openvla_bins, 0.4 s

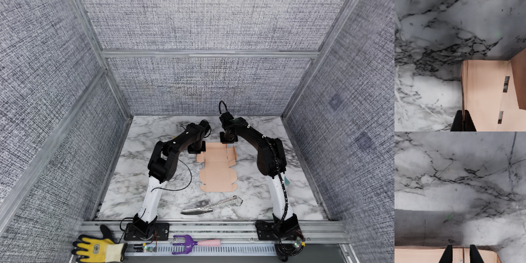R 182 65 1031, -2 40 92, 100 -4 3, 18. L -5 128 990, -1 54 84, 100 -2 3, 2. Camera 881, 0 -64 -77

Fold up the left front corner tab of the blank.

129 129 127 129 129 128 50 128 128 128 128 128 128 0
